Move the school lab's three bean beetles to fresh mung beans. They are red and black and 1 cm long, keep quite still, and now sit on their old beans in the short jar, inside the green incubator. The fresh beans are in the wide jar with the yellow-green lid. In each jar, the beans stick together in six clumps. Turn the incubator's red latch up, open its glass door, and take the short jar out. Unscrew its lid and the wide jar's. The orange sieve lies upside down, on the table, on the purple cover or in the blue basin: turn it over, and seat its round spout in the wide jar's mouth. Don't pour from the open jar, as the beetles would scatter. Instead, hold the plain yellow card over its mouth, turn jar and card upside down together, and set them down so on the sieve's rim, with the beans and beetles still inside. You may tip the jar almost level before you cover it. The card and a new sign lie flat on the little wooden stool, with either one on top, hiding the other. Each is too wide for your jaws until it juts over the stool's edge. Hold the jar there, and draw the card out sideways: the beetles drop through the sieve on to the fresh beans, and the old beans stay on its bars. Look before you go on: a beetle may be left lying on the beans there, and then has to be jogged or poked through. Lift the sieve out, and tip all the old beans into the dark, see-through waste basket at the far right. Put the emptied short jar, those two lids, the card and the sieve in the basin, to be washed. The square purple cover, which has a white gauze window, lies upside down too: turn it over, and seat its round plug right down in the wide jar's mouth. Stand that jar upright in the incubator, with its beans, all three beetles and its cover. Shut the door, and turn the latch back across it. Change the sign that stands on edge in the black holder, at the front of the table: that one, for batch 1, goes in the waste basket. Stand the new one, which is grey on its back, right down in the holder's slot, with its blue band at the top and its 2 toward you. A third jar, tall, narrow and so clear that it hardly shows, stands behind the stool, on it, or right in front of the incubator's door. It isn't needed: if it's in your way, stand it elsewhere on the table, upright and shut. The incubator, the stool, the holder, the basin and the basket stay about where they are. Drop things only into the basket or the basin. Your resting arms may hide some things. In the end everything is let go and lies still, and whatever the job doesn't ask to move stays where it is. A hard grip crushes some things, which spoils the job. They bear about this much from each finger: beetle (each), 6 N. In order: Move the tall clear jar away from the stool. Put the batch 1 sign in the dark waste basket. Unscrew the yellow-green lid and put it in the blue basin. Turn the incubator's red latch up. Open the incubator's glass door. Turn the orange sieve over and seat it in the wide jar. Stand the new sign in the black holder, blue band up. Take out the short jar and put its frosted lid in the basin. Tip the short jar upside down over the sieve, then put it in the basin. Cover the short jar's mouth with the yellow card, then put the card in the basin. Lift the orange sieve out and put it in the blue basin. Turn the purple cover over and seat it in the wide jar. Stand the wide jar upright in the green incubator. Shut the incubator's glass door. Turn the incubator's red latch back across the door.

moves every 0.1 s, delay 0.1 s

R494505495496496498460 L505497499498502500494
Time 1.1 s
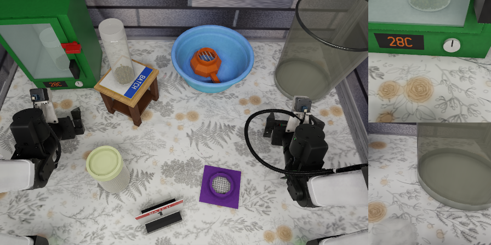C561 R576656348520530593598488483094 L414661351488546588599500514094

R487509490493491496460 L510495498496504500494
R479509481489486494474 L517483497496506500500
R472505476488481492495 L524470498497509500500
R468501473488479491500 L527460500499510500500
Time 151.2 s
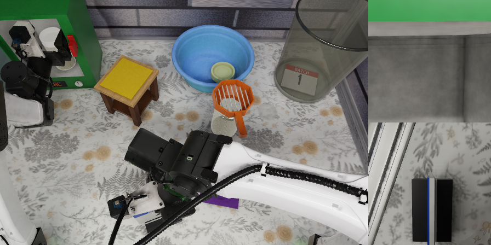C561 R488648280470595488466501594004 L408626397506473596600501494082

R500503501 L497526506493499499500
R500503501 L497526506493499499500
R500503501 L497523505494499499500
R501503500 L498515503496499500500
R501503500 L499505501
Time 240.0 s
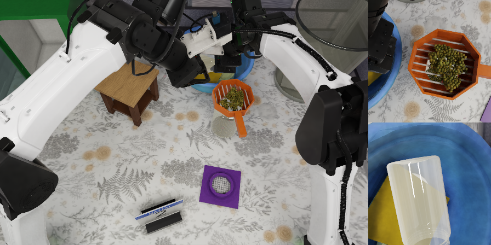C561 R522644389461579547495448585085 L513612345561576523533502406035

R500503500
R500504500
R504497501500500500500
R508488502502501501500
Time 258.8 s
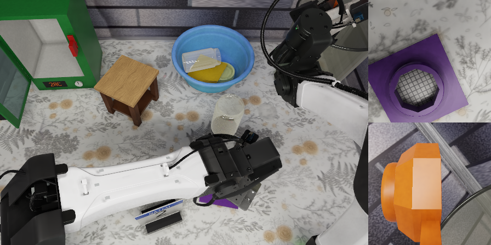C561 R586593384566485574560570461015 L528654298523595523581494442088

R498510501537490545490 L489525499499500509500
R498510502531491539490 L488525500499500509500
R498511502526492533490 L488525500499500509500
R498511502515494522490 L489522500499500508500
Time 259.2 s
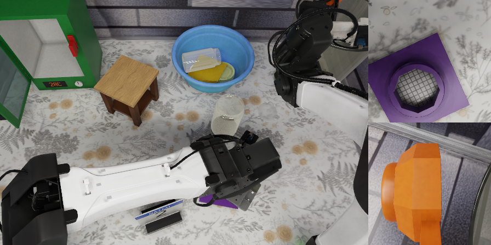C561 R586592383566484573526596497015 L528656297522595522581495442088

R498511502507496513490 L492514500500500506500
R498512502497499501490 L495504501501500503500
R498512502489501492490 L497499502
R498512502476503478490 L497499501
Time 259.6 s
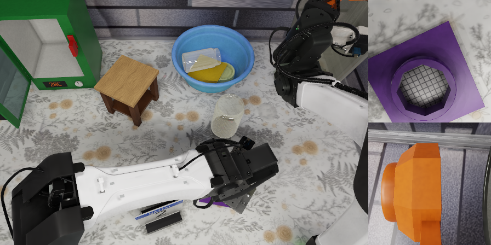C561 R587592383566484573513599509015 L526661297517596521581498442088

R498512502466506466490 L498499500
R498512502455508454490
R498512502447510445490
R498512502442511440490
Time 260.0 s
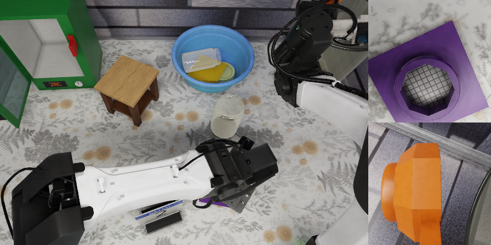C561 R586592383566484573541590483015 L526661297516596522581500442088

R498512502440512437490
R498512502439512436490
R498512502438512435490
R498512502438512435490
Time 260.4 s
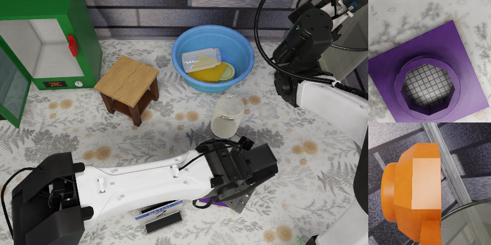C561 R586592384566484574574536442015 L525661297516596522581500442088

R498512502438512435490 L501498500
R498512502438512436490 L501498500
R498512502438512436490 L501498500
R498511502440511438490
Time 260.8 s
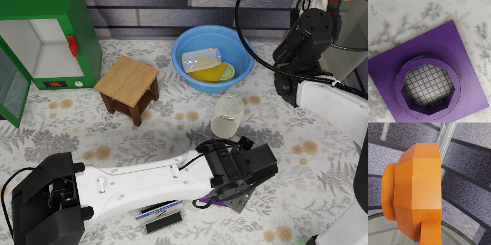C561 R586593384565484574564458435015 L525661297516596522581500442088

R498510501443511441490
R498509501450509449490
R498508501456508455490
R498508501465506465490
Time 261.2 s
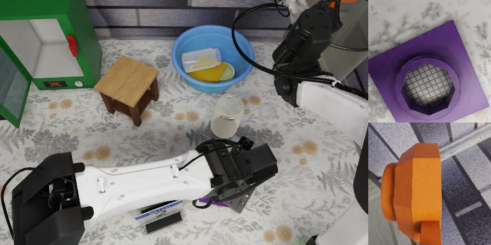C561 R587594384565486575521409465015 L525661297516596522581500442088

R498507501473505473490
R498507501481503483490
R498507501487501490490
R498507501492500495490
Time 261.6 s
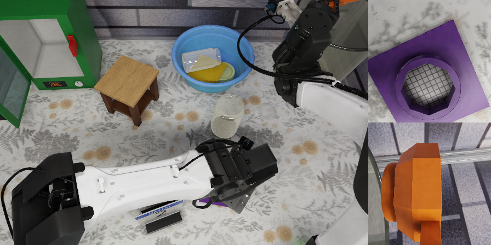C561 R587594384565487575496401486015 L525661297516596522581500442088

R498507501494500497490
R498506501495500498490
R498507501495500498490
R498506500496500499490
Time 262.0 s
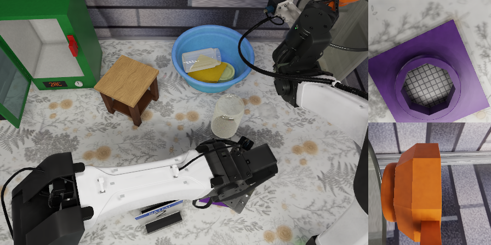C561 R587595384565487575493401489015 L525661297516596522581500442088

R498505500
R499503500
hold
hold
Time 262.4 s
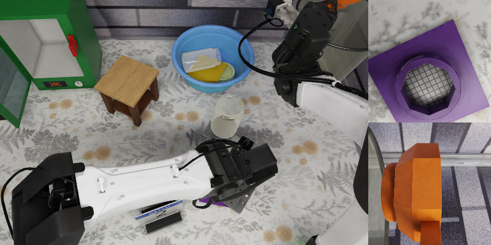C561 R587596384565489575492401492015 L525661297516596522581500442088

hold
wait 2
R490498505499494501490 L502503503
R481496510498489502490 L504507507500501499500
R470488515496484504490 L506515509
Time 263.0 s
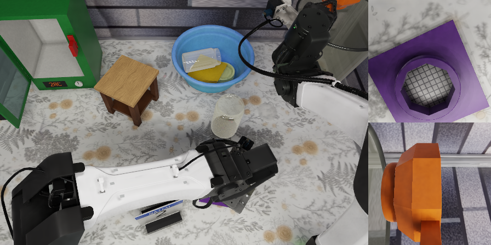C561 R586597384564490576492401494015 L525661297516596522581500442088

R461479518496479506490 L507523513
R465478514498482506490 L506524511
R464478510497481507490 L505532508
R462479508496480508490 L503536505
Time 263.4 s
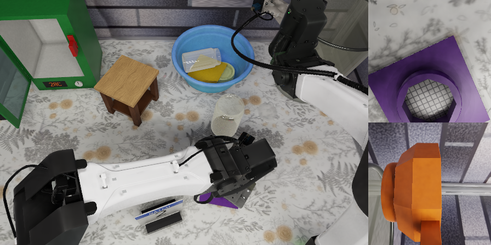C561 R577594390552497585496400498015 L527662301518595523581498442088

R469481505497484507490 L502533503
R466483503496484509490 L499535503497500502500
R464489501495485510490 L498536502497500503500
R464504500492489510490 L497535501497500503500
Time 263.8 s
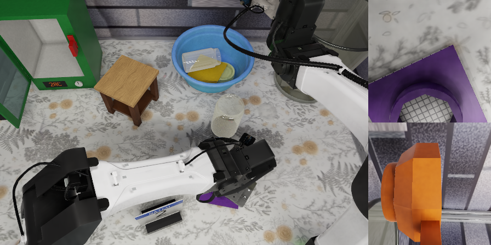C561 R567592393538505592502400505015 L529666302520595523581498442088

R466517500491493510490 L496532500497501504500
R471529500489497509490 L495528499497501504500
R474538500488499507490 L495525499497501504500
R476544499488501506490 L494524499497500504500
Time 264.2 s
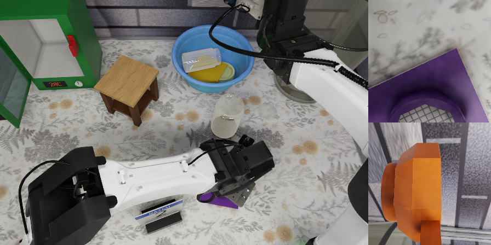C561 R557595393529516594510401513015 L529669303519595523581498441088

R476547497488502506490 L494523498497500504500
R484533497491503504490 L494523498497500504500
R485532495492504504490 L494523498497500504500
R484531494492504503490 L494523498497500504500
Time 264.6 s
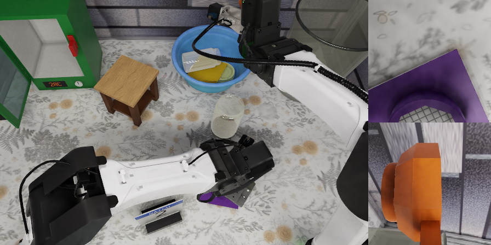C561 R549608392527528592514404526015 L529669303519595523581498441088

R480535492491504503490 L494520498498500504500
R484527494493503503490 L496513499
R485530493493504502490 L499503500
R487529493494504501490 L501498501
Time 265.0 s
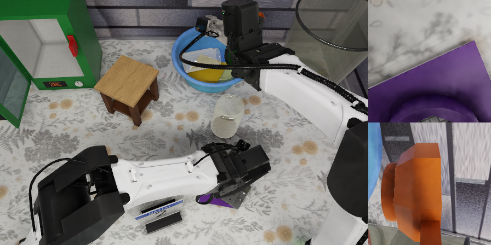C561 R542617389527537589516407534015 L528675302515597521581500442088

R486530493495505501490 L501498500
R487528493495504501490
R491526495496503500490
R497523497498503500490
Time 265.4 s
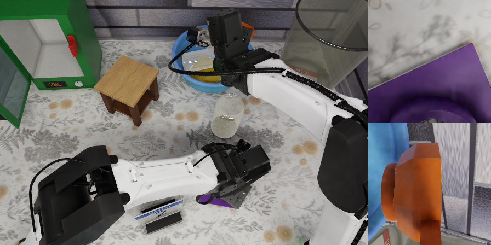C561 R537625387527542586517409539015 L528675302516597521581499442088

R500521498499504500490
R500522498499503499490
R498522498
R498521498
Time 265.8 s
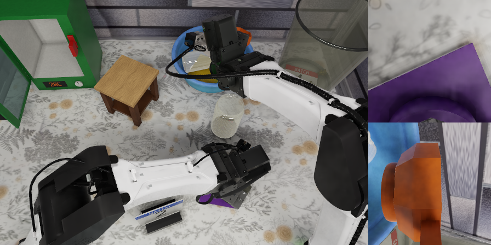C561 R536629387528544585518410540015 L528675302516597521581499442088

R498518499
R501516500 L500498499
R504515501 L501498497
R504514500 L501498497
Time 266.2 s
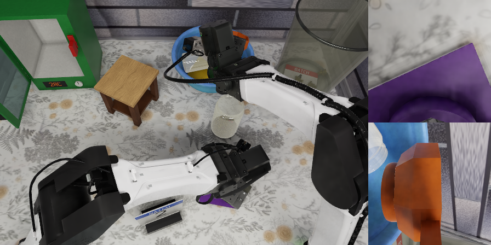C561 R535632386528544585518410541015 L528675302516597521581499442088

R504512501 L500498499
R503510501 L500498499
R504510501 L500498499
R503510500 L500498499
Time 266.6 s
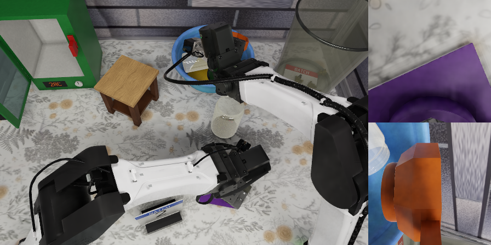C561 R535633386527544586518410540015 L528675302516597521581499442088

R503510500 L500498499
R503509499 L500498500
R503506499 L500498500
R502501500 L501498500
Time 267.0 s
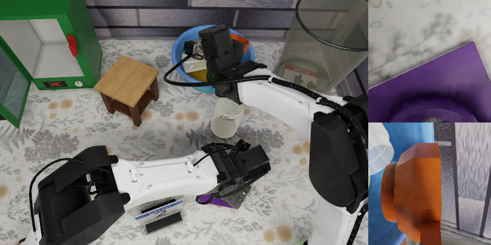C561 R536635386529544585517410541015 L528675302515597521581500442088

R501498500 L501498500
R500498500 L501498500
L501498500
L500498501
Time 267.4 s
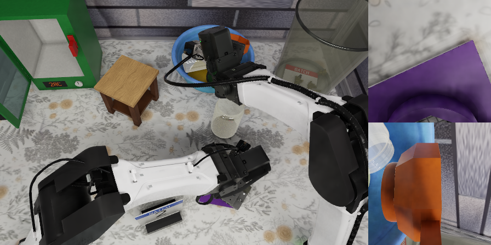C561 R536635386530543585518410540015 L528675302515597521581500442088

L500498501
L500498501
L500498501
L500498501
L500498501
L500498501
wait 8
R500500500499499500540 L500500500500500500460
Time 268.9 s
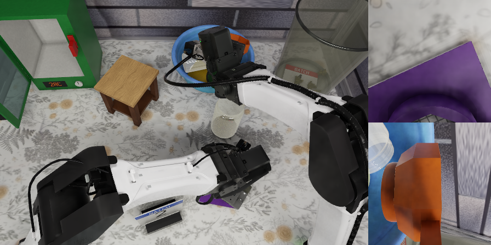C561 R536635386530543585518410540015 L528675302516596521581500442088

R500500500499500500540 L500500500500500500460
R499500500499499500531 L500500500500500500470
L500501500500500500475
L500501500500500500475
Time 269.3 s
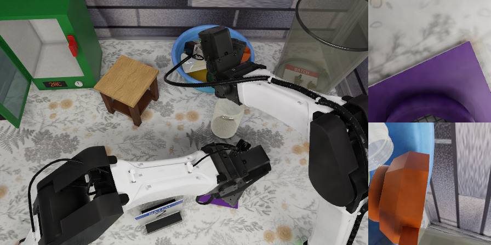C561 R536635386530543585518410540054 L528675302516596521581500442066

L500501500500500500475
L500500500
R499500500
R500499500
R500492493500500500500 L503489501501500498490
R500484486 L506478502502500496490
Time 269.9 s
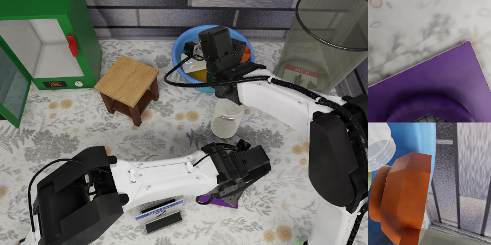C561 R536636386529544585518410541055 L528675302516597521581500442066

R497480477 L505469504501500491490
R494476470 L504462506501500486490
R494481473 L496460509500501479490
R498490479 L488463513499501475490
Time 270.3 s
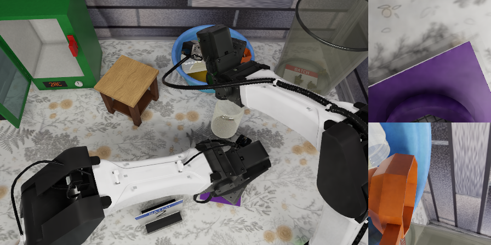C561 R534630381527544586518410540055 L527667302523595523581495442066

R504500487500503499500 L482467516498501473490
R507504491499503498500 L485467518498501471490
R507503493500503499500 L498474511499503476490
R506499495 L499473510500504476490
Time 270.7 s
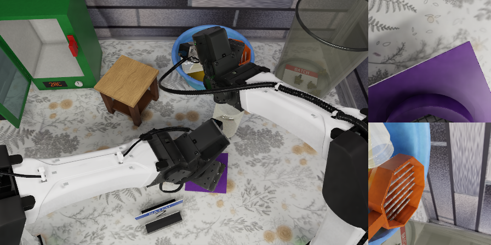C561 R532629378527544585518410541055 L515658307540589523581477447066

R505498495 L496472510500505474490
R505498495 L497478506500505479490
R499496498503501504500 L493471511500504477490
R493494501505499508500 L494466513501504474490
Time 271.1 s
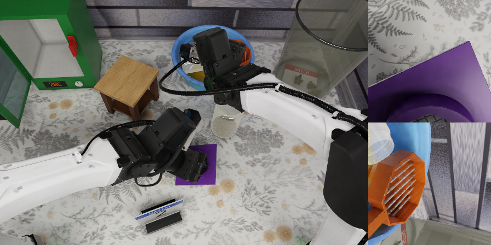C561 R533629378529544585518410540055 L509653310554581522577462449066

R492495502505498508500 L497473507501505478490
R487494503506497513500 L493470512502504477490
R482494504508495517500 L494466515504505475490
R482493504508495517500 L496470511504506478490
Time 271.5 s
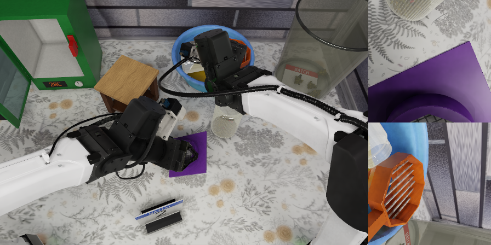C561 R533629377526543586524410537055 L503647314567570523571448452066

R481492503508495518500 L495466519506503479490
R480490503508495519500 L499462523507503478490
R480490503508494520500 L498462525508502478490
R480489502508494520500 L495463531508500479490
